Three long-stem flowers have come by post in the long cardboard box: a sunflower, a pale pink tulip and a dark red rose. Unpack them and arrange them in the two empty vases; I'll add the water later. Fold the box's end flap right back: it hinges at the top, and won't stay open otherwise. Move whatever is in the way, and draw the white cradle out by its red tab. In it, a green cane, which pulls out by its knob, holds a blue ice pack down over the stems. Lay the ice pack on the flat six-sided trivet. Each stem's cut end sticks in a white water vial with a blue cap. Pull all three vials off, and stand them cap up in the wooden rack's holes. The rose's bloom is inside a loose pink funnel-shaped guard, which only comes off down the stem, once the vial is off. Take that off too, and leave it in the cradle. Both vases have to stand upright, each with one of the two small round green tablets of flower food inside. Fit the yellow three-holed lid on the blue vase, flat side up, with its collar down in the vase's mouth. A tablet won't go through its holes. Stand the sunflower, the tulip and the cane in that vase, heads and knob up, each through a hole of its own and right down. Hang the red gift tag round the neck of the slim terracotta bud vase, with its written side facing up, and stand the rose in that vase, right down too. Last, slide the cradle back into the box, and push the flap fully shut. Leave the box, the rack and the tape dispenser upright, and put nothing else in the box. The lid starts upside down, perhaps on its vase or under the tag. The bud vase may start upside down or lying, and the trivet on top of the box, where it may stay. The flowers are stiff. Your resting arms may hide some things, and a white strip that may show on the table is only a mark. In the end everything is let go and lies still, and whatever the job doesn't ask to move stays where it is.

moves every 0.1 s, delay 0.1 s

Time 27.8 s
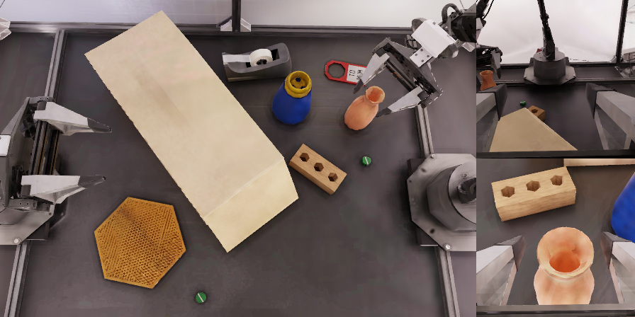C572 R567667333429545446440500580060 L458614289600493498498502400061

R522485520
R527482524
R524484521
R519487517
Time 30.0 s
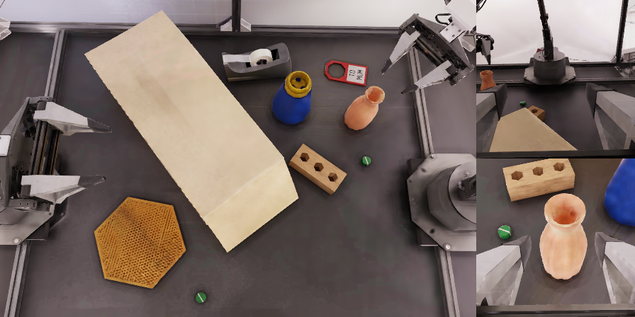C572 R578658340432549445436497577038 L458614289600493498498502400061

R492491469525471491500
R491498465528468490500
R492502462528468489500
R492505461527468489500
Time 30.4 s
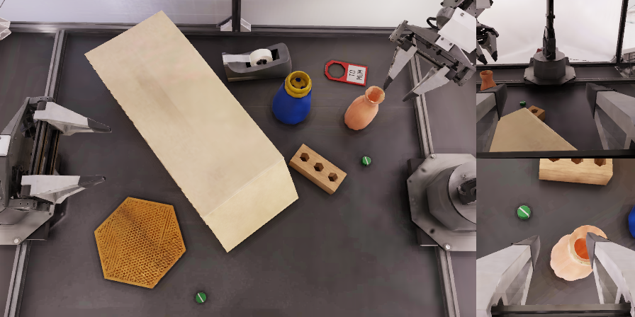C572 R575656331457571445415489551037 L458614289600493498498502400061

R493506462527468490500
R494518464527468490500
R494529466527468489500
R496548474522474491500
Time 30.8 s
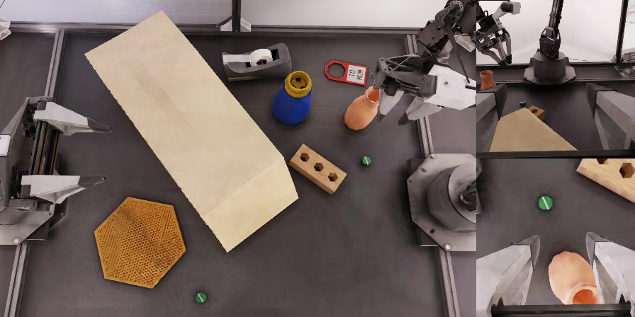C572 R571660316490593465401492507037 L458614289600493498498502400061

R498561481517479493500
R501555491511488495500
R502543495506493497500
R503525498502497498500
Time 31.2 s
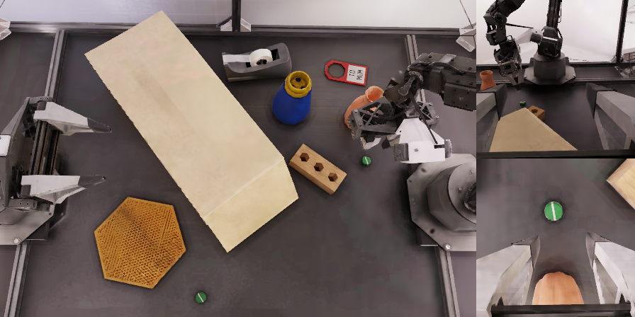C572 R570678312501598479401499488037 L458614289600493498498502400061

R503514497
R504507497
R503505497
R503504497
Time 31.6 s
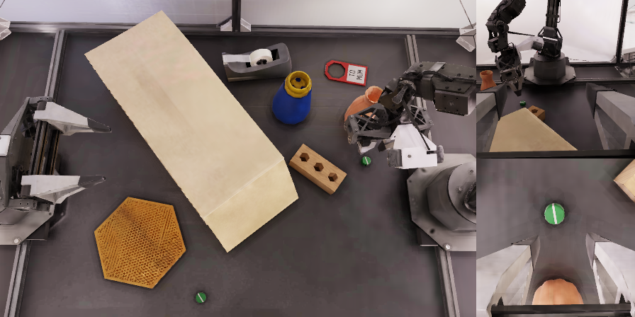C572 R570680312501598480401499488037 L458614289600493498498502400061

R503504497
R503504497
R503504497
R503504497
R503504496
R502503497
R501502498
R501502499
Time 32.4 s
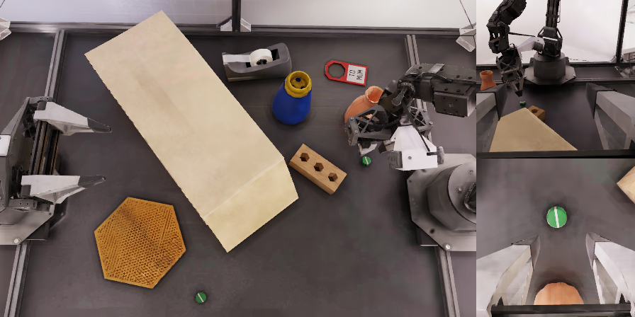C572 R570681312502598480401500487037 L458614289600493498498502400061

R501502499
R501501499
hold
R501501499
R501501499
R501501499
R501501499
R502512497
R504524495
R504529494
R503528494
R502521495
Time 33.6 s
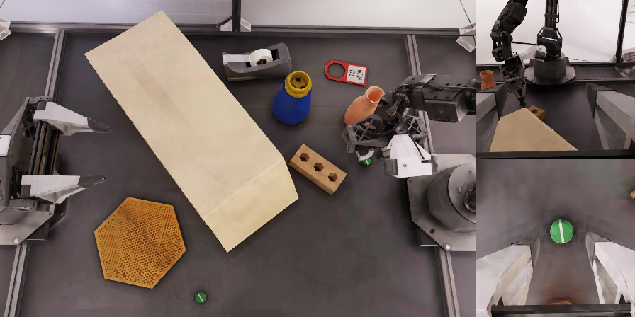C572 R572690310503598480401500487037 L458614289600493498498502400061

R501516496
R501512497
R501510497
R501506498
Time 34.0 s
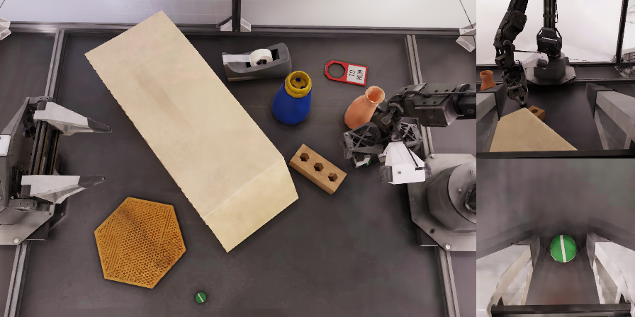C572 R572694309503598480401500487037 L458614289600493498498502400061

R501503499
R500502499
R500502499
R500502499
R501503499
R500503499
R501503498
R501503498
R500502499
R500502499
R501503498
R500502498
R500502499
R500502499
R501503498
R501503498500500500472
R501503498500500500472
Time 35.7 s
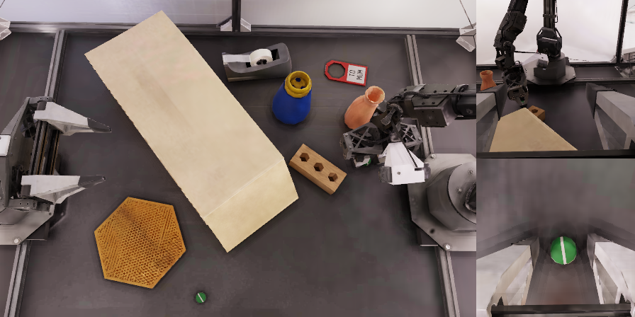C572 R572694309503598480401500487031 L458614289600493498498502400061

R500502499500500501484
R502500497499499500491
R502500498499499500491
R501500499500500500491
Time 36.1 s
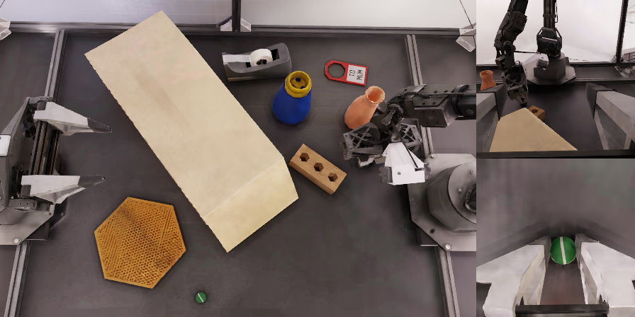C572 R572694309502598480401500487018 L458614289600493498498502400061

R502500498
R501500498
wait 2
R501487499
R501474499
R499453506500508500490
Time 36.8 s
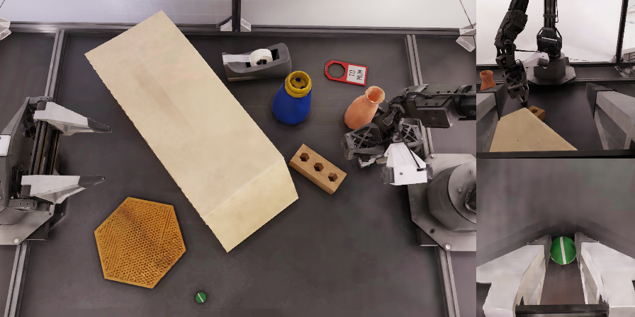C572 R572692308503598479401500487018 L458614289600493498498502400061

R495439515500515501490
R494430522501521501490
R495427526501525501490
R494428529501528501490
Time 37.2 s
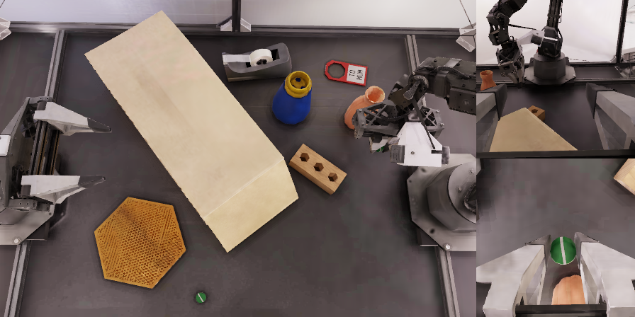C572 R572669313499598478400501509018 L458614289600493498498502400061

R494429531501530501490
R492449534501535502490
R492469537502537502490
R492492538502537502490
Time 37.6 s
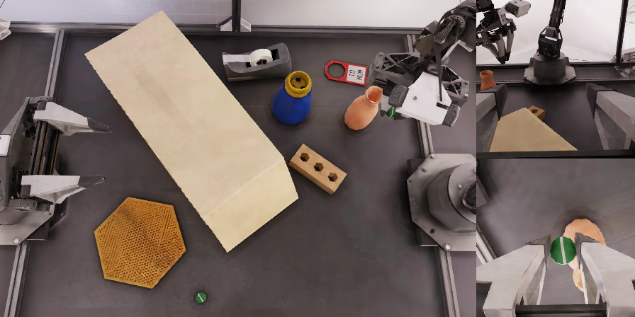C572 R571652324491598481413502549018 L458614289600493498498502400061

R492505537502536501490
R493515528502525502490
R494520519502515502490
R497514510501507502490
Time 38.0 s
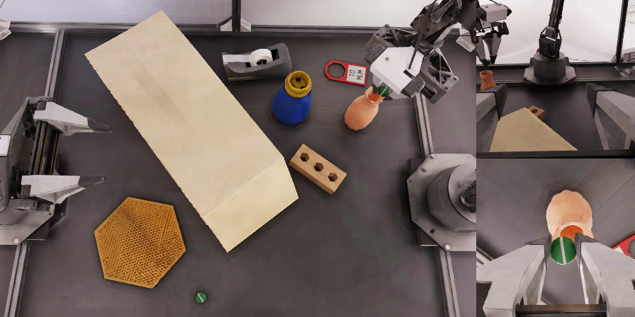C572 R569657333485598486433501574018 L458614289600493498498502400061

R499507505500504501490
R499501503
R500500503
R500499503
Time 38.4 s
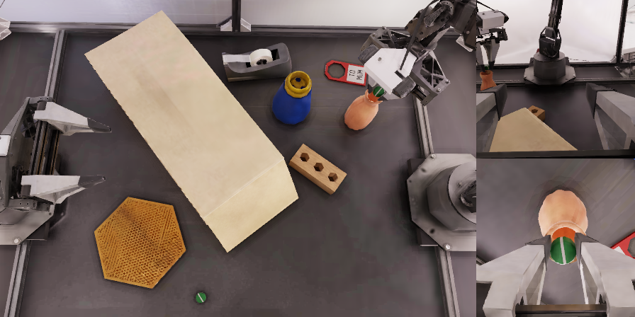C572 R569659334485598486434500575018 L458614289600493498498502400061

R500499502
R500499502
R500498503
R500498503
R499498502
R500498503
R500498503
R499498502
R500498503
R500498503
R500498503500501501514
R500498503500501501513
R499498502500501501509
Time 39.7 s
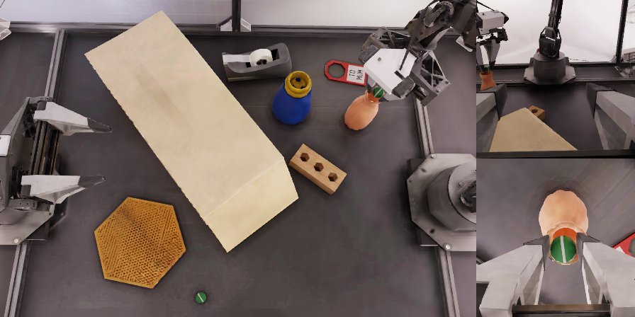C572 R569659334485598486434501575029 L458614289600493498498502400061

R499498503
R499498503
R499498503
R499498503
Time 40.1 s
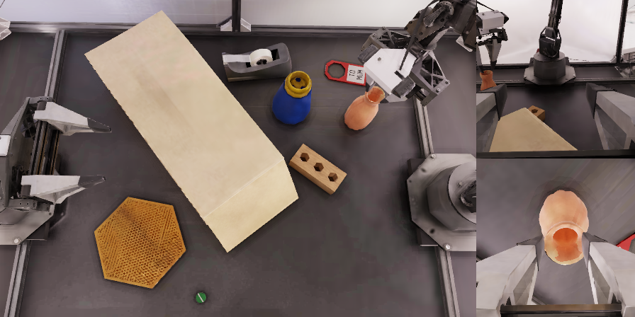C572 R569659334485598486434501575030 L458614289600493498498502400061

R499498503
R500498503
R500498502
R499499502
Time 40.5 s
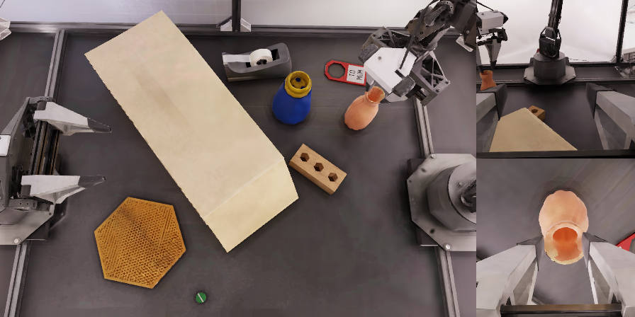C572 R569659334485598486435501576030 L458614289600493498498502400061

R499499502
R499498502
R499498501
R499498501
R499498501
R499498501
R499498502
R499498501
R500484503501502500531
R499470505501504501531
R501468522501517500518
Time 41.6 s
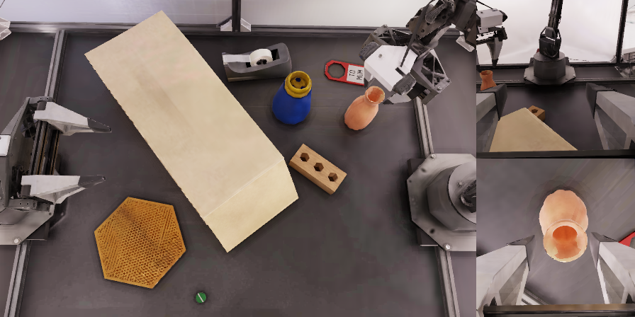C572 R569657334485598485436501577050 L458614289600493498498502400061

R503472537502531500500
R505493547501538499500
R505510550501540499500
R503536545502536499500
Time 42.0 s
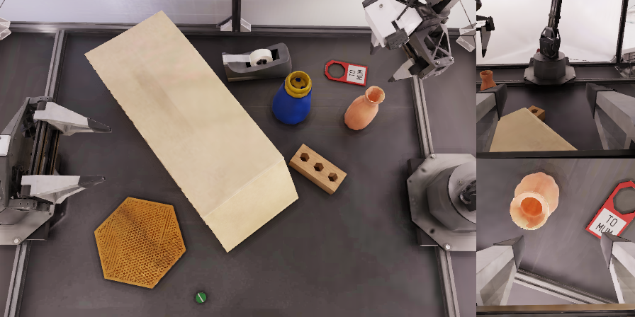C572 R571652348481598493475503597060 L458614289600493498498502400061

R502555540502531499500
R502563532502526499500
R505563528501523499500
R504548520501517499500
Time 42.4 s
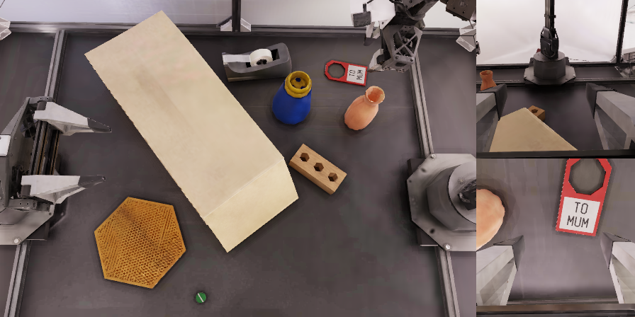C572 R572672361481598501510501599060 L458614289600493498498502400061

R504535513500513500500
R502518506500507500500
R502508502500503500500
R502502499
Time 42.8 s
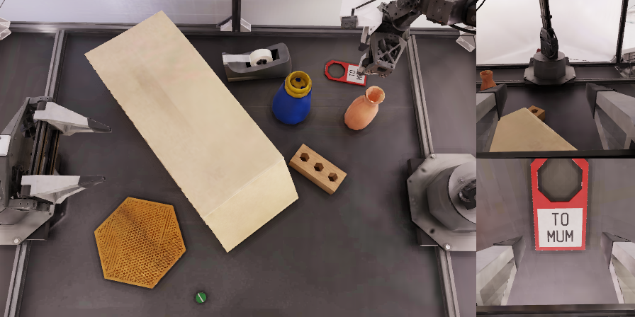C572 R573680365481598503520501598060 L458614289600493498498502400061

hold
R501500498
hold
R502500499
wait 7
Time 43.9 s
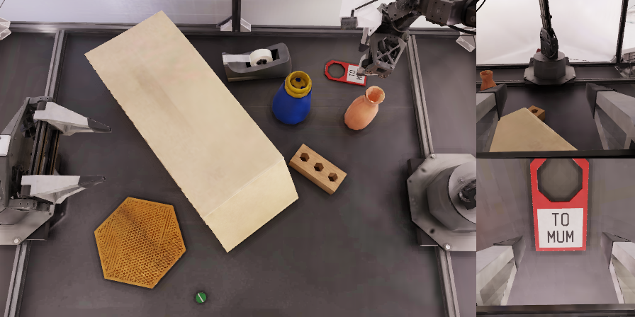C572 R573681365482598503521501598060 L458614289600493498498502400061

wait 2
R500511500
R499522499
R499529498
R499531497
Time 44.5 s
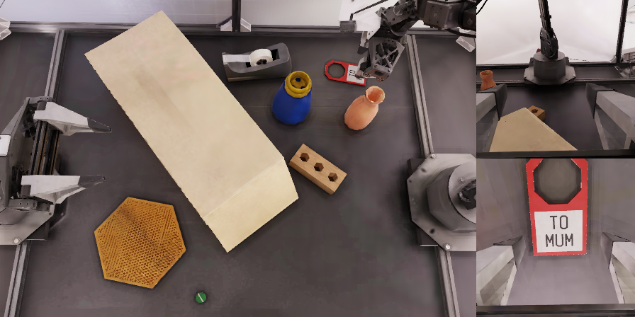C572 R573685365481598504522500597060 L458614289600493498498502400061

R499525497
R499520497499498500500
R498516496499497499500
R498513496
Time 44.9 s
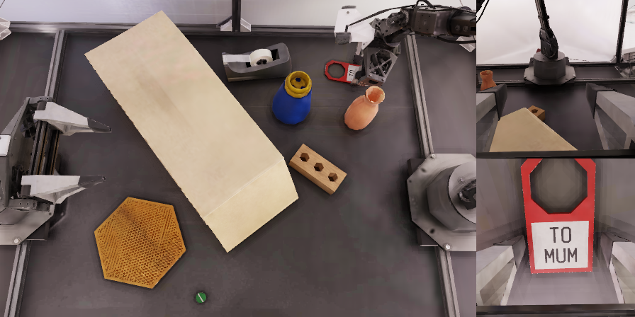C572 R573692365481598504522500597060 L458614289600493498498502400061

R498509495
R498507494
R497505495
R497504496499497500500
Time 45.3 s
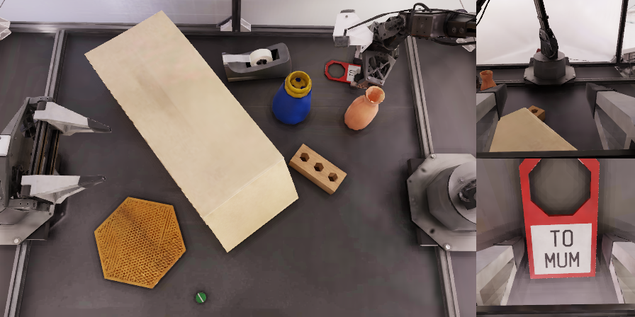C572 R573694365482598504522500597060 L458614289600493498498502400061

R498503498
R500502501499499500500
R499502500
R499502500
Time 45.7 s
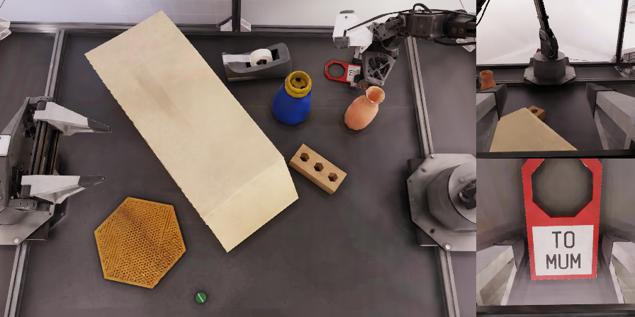C572 R573694364481598504522500598060 L458614289600493498498502400061

R499502501
R499502500
R499502501
R499502500
R499502501
R499502500
R499502501
R499502501
R499502500
R499502500
R499502500
R499505500
R498507501
R498507501
R498507500
R498504500
R499501500
R499502500
R499502500
R499502500
R499502501
R499502500
R499502501
R499502500
R499502500
R499502500
R499502500
R499502500
R499502500
R499502500
R498502501
R498502501
R499502500
R499502500500499499480
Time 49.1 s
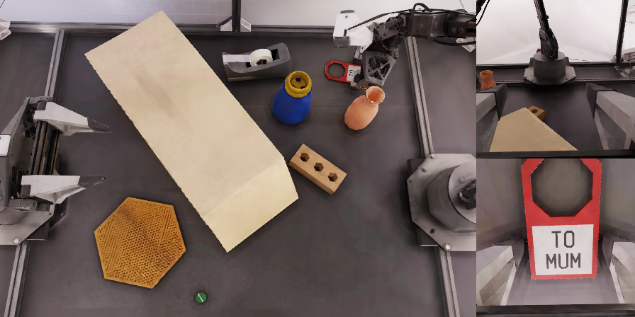C572 R573694364481598504522500598060 L458614289600493498498502400061

R499502500500499499480
R499502500500499500488
R498502500500499500490
R498502500500499500490
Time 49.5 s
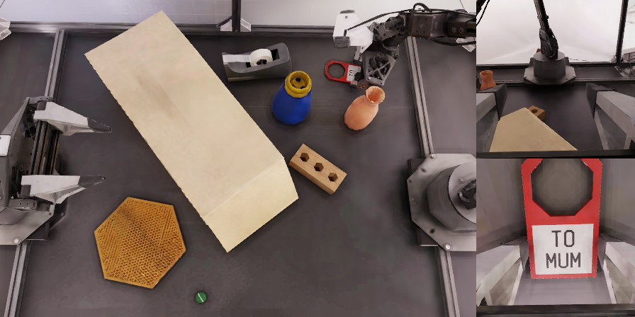C572 R573694365481598504522500598051 L458614289600493498498502400061

R499502500500499500490
R499502500
R499502500
R499502500
R499502500
R499502500
hold
R499502500
R499502500
R499502500
R499502500
R499502500
R499502500
R499502500
R499488500
R499473500
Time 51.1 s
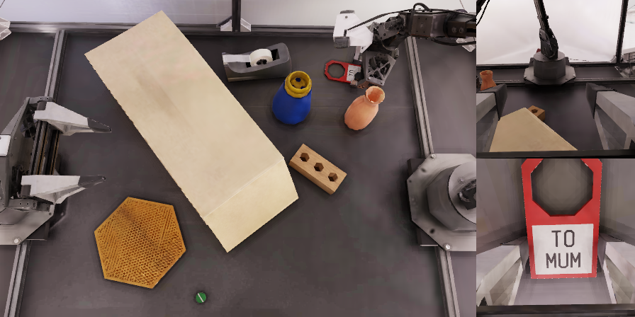C572 R574694364482598503521501598051 L458614289600493498498502400061

R499450501500497499490
R497431504502494500490
R497420504503490499490
R498415503504487499490
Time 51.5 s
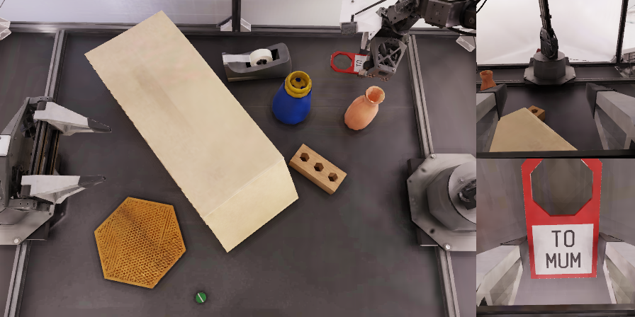C572 R574679364483599501516502599051 L458614289600493498498502400061

R498418497505478497490
R497422491505470496490
R497443484506463495490
R498462481506461494490
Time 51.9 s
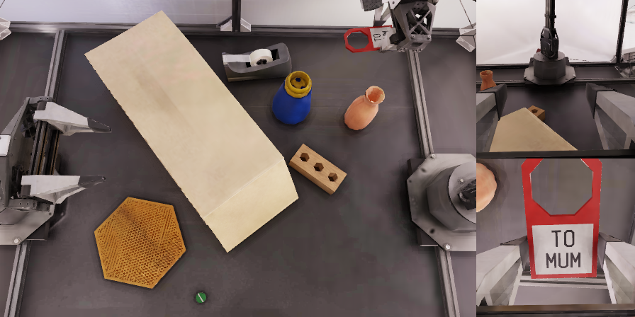C572 R574651361488599500481498598051 L458614289600493498498502400061

R498479480506460494490
R498487479506459494490
R499494478506459493490
R500498475505460493490
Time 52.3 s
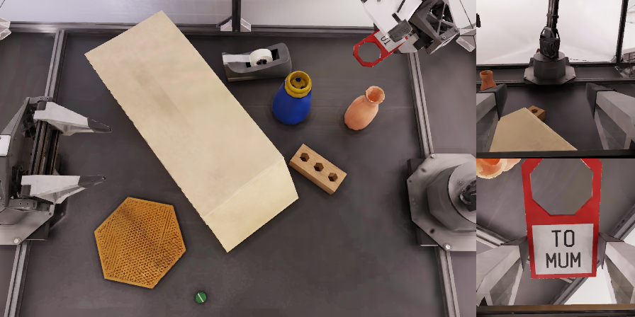C572 R573647355494600503439494579051 L458614289600493498498502400061

R501499475504461492490
R502500476504461492490
R501510482503472495490
R501521488502483496490
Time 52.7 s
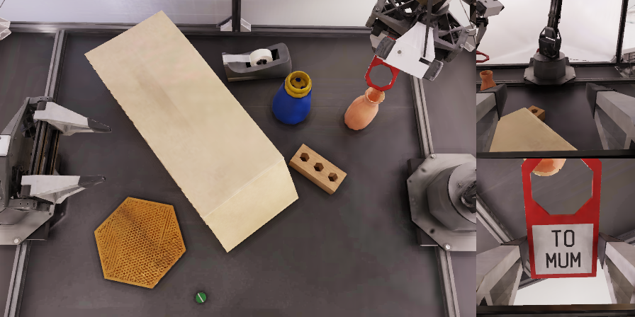C572 R572647347500600507409497542051 L458614289600493498498502400061

R501518494501492498490
R501509497500496499490
R500502498
hold
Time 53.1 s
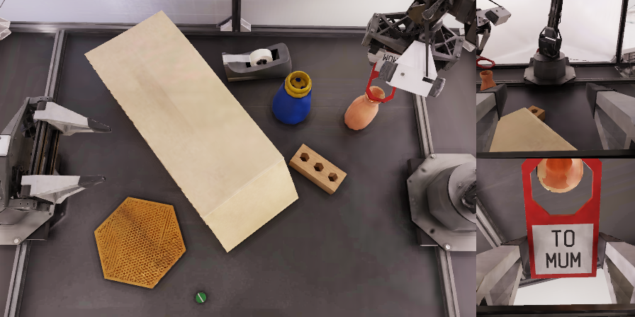C572 R572651345501600509405498532051 L458614289600493498498502400061

hold
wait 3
R502509500499500499490
R502517501498501498490
R502516501498501498490
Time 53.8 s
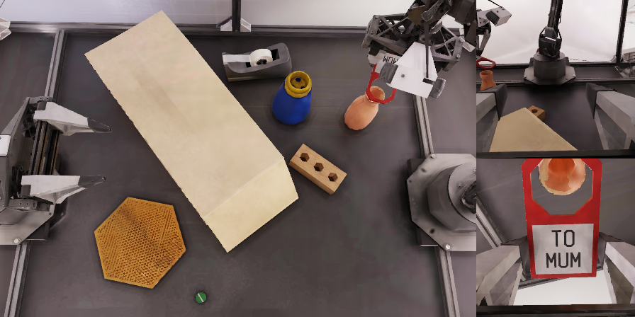C572 R572654345502600508405499531051 L458614289600493498498502400061

R502511501
R502506501
R502503501
R502500502
